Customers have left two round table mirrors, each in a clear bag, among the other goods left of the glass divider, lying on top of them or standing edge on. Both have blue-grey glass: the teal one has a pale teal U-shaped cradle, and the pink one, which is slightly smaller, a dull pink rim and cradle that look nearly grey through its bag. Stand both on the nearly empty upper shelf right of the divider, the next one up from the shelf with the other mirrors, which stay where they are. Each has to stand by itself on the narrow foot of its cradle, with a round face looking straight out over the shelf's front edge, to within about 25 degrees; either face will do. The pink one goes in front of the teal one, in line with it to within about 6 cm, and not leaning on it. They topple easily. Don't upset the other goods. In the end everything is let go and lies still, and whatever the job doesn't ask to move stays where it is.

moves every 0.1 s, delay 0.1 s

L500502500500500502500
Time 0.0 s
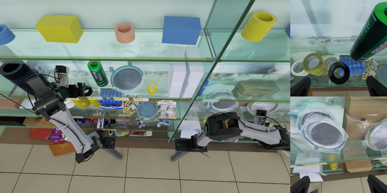C559 R646688324514557581599495487092 L411638354504555583600501495092

L500504500500500504500
L502505500500500506500
L501503502502501508500
L502499502504500510500
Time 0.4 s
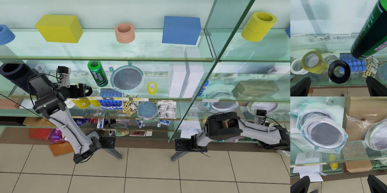C559 R646688324514557581599495487092 L411641354505558581600502493092

L500498502505499511500
L500499504506500514494
L498499506508500516494
L501497509510502519493
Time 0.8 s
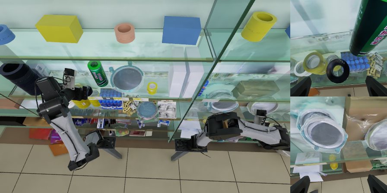C559 R646688324514557581599495487092 L414644354503558582599512488088

L503493512513504520500
L505489514516505522494
L505486514518505522495
L506484514519506523493
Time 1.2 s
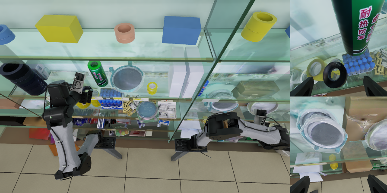C559 R646688324514557581599495487092 L420647354503552586593530478081

L506481514520505524500
L508479511521506524494
L510479508521506523500
L509479505521506521494
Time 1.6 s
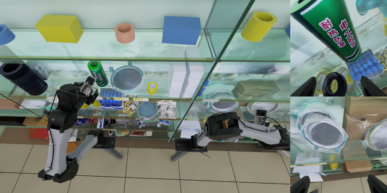C559 R646688324514557581599495487092 L426648357507541591580552470073

L510479502522506520500
L511480501522507520494
L513480500522508519500
L513480500521507519495
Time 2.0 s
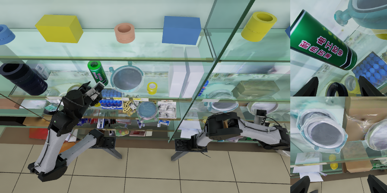C559 R646688324514557581599495487092 L433648356514529595562572469066

L515480500521506518500
L517481498521506518500
L516483497521505518500
L515483494520503517500
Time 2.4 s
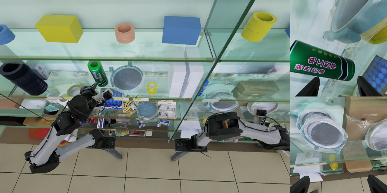C559 R646688324514557581599495487092 L441648355524518595541587473063

L515483492520502517500
L516484488519501516500
L515486485518500516500
L515487481516500514500
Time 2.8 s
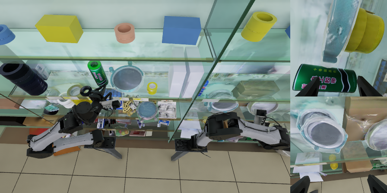C559 R646688324514557581599495487092 L451648351534508594518597485063

L511488481514499512500
L507490484511498509500
L499491492507495505500
L500492494505497503500
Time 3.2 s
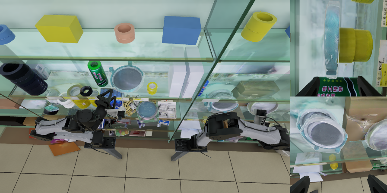C559 R646688324514557581599495487092 L459646344541500591503600498063

L503494494503499503500
L508497491503502503500
L508499492502502503500
L507499493502501502500
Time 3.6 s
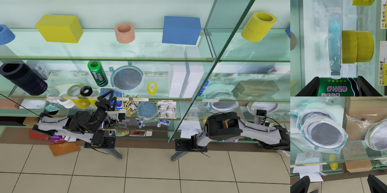C559 R646688324514557581599495487092 L460645341543498590499600502063

L506499494502501502500
L507499494502501502500
L506500494502502502500
L506500495
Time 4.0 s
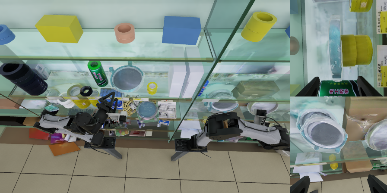C559 R646688324514557581599495487092 L462645339545498589497600504063

L504500496
L502499498
hold
hold
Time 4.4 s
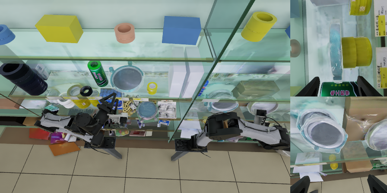C559 R646688324514557581599495487092 L463645338547497588496600505063

hold
R491496502498500499500 L506498503
R483493505495500497500 L511497506500500499500
R471486509493500495500 L512496511500500498500
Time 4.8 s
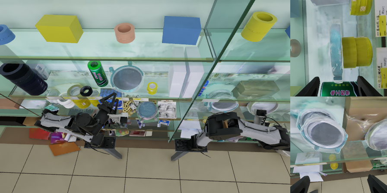C559 R645688324514558580599495487092 L464645338546498589495600505062

R463479512492501492500 L511494513499500496500
R470481509493502493500 L508491509499502494500
R470484508494503494495 L508490508498502493500
R470486508494503496495 L508488508498502492500
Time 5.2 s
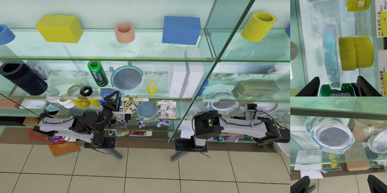C559 R635682328518562576598485489091 L466646342541498591491599506062

R468487509494503496500 L507487510498501491500
R465483509495503493500 L507485511498501491500
R463483508496504493500 L507484512498501490500
R465485506497505495500 L506483512499501490500
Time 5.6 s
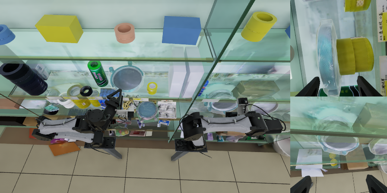C559 R624677331523564573597477490088 L469647346539500592490599505062

R465485504499505495500 L507483513499501490500
R464486503501505496500 L507483513499501490500
R463486503502504496500 L507482514499501490500
R460486500503503495495 L505482514499500489500
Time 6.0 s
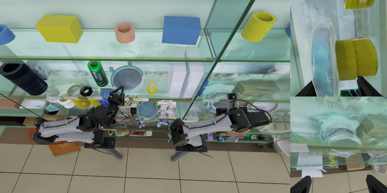C559 R612671334529562573594468489088 L471648351536501593490599503062

R460486497505504495495 L502481514499499489500
R461487495505505495500 L500481513500498489500
R461489494506504495500 L500481508500500490500
R461489491507504494500 L500483503500501491500
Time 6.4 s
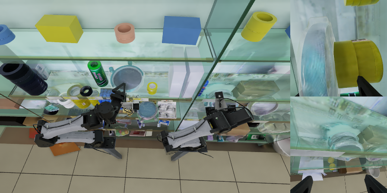C559 R597665335533556576591460489083 L472648355532502595490599501062

R466488488509507492500 L499483501500502491500
R475489491507507494500 L499483500501502492500
R466486496509499492500 L499484500501502492484
R456480498510491488500 L499484500501502492484
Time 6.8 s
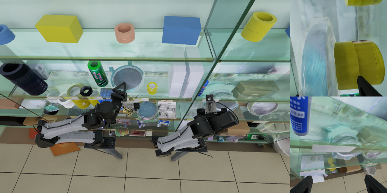C559 R588664332542550576588457480083 L473647356532502595491600501059

R457479498510490486500 L498486500500501493491
R460477497512488486494 L498492500500501495488
R464476497513486487494 L499495500500500497488
R465474496514482487495 L499499500500500499460
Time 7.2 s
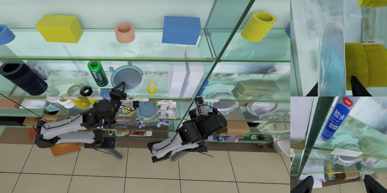C559 R577661331538541583585449486079 L473644356533500594497600501039

R470471496515482485500 L499499500500500500464
R475469496516481485500 L500503500500500502478
R477469495517481485500 L500503500500500502478
R478469494517480486500 L500502500500500501478
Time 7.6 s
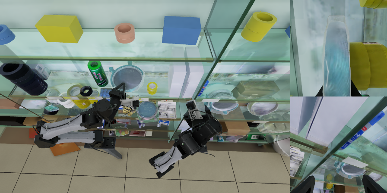C559 R567657329522530593581442499076 L473643356533499594499600501023

R479469493517481486500
R480469492517481487500 L499496497
R481469491518481487500 L498490495500499501490
R480469490518480487494 L500485491500501502490
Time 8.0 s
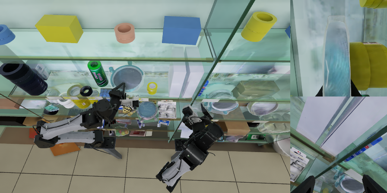C559 R561653327503519598575435511076 L473643356534499594499600501023

R480469488519480487494 L503480487500502501490
R480469487520480488500 L507477483500505501490
R480470486520480488500 L510479482500507502490
R479470485520480488500 L510483482499508503490
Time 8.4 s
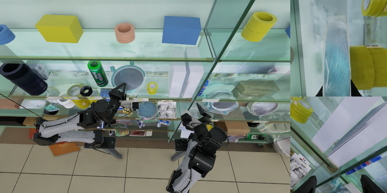C559 R555649325481510598566428520071 L475639352539500592497600501023

R479469484521480488500 L511486482499509504490
R479471483522479487500 L513489481499510504490
R478472482522478488500 L514491481498511503490
R478473482523478488500 L515492480498512503490
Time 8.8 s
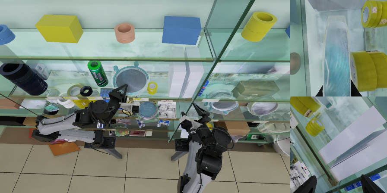C559 R549645322460502592556421526071 L478635346547503588493600501023

R478474482523478489500 L516492479497512502490
R477476485523477489500 L516491478497512502490
R477477487523476489500 L516491478497512501490
R478478496522476490500 L515492479497512501490
